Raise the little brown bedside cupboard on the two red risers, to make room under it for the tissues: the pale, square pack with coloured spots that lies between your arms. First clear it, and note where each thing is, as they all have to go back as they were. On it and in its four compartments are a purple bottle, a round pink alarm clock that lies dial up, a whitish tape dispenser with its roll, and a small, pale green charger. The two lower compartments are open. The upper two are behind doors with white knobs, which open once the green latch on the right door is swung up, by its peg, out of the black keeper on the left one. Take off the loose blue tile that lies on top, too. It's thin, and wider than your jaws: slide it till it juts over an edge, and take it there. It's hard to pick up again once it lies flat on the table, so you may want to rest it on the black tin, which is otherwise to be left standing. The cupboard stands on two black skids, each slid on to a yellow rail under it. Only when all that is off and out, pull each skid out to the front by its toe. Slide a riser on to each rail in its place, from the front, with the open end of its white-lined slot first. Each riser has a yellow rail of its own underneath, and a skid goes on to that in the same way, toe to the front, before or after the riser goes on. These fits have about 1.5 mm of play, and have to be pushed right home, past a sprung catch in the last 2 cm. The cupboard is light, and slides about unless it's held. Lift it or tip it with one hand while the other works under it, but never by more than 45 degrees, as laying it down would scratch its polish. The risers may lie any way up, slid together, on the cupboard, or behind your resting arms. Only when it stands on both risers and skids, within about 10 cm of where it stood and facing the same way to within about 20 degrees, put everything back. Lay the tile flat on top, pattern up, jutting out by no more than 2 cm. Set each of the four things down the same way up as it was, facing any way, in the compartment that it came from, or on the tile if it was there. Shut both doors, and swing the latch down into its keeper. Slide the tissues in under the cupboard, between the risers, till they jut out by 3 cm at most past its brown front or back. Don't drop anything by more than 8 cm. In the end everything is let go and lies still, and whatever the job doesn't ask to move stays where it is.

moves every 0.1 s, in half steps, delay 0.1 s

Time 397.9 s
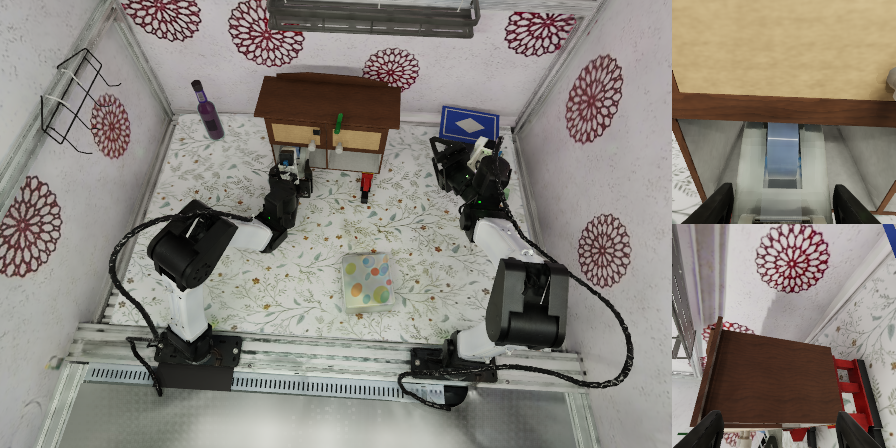C564 R566682393461520590535593494069 L477701401509512599600498491061

R635588481501532420500 L508514538494504506490
R637586483503532420500 L508516534494504504490
R641588487503534420500 L506518526494502504490
R643588487503534420500 L505522520494502504490
R643580487503536418500 L505528512494502504490
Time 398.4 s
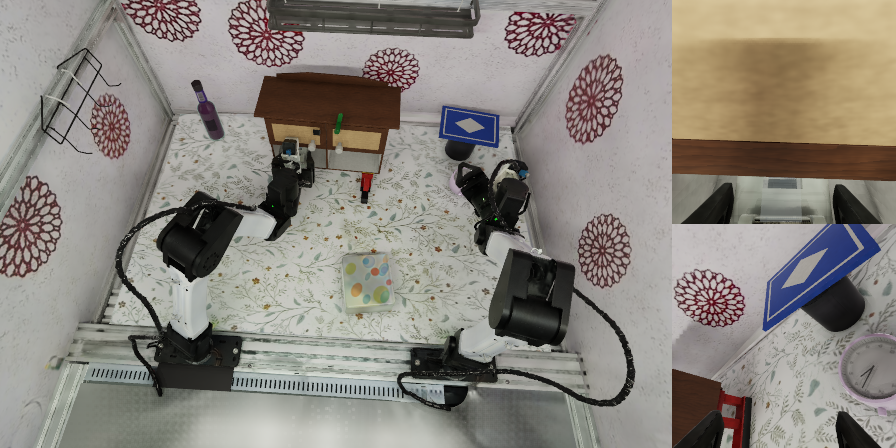C564 R593702388492533594570569481069 L478702408509512599600499491061

R641568487504538416500 L502532506494502504490
R627550484504540416500 L502530502
R611538481502544416500 L502520502
R581520479503542418500 L500510502
R561512478503542420500 L500506500
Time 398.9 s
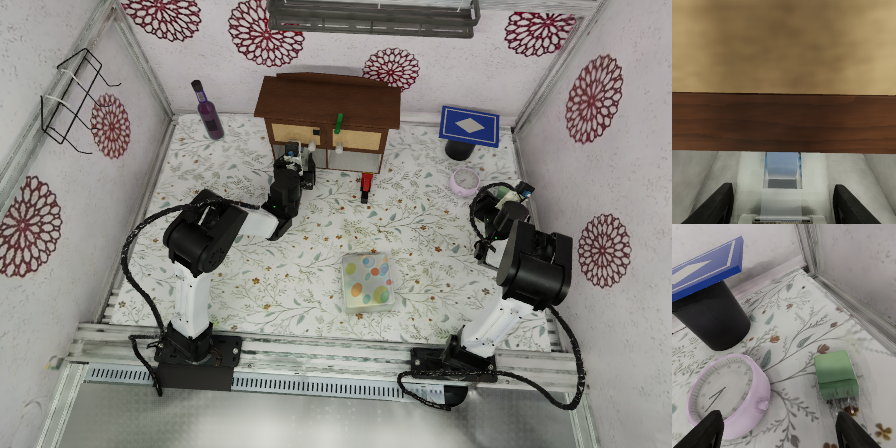C564 R616721384529534590587530461069 L478706409510514598600501490061

R531514484500530438500 L500506500500500500531
R509518491497520456500 L500506500500500500531
R506502494500512472500 L500510500498500502522
R508490495503510484500 L498528496490500507500
R506488496503506490500 L498536496488500507500
